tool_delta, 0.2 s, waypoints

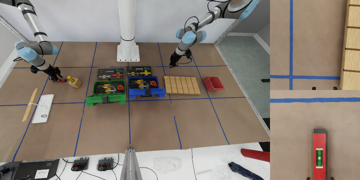R -666 758 454, 0 100 0, -4 0 100, 36. L 390 683 587, 0 100 0, 6 0 -100, 31. Camera 807, 5 91 42, 100 -5 0

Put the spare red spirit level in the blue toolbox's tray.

R526500513500500500506 L500500500500500500501
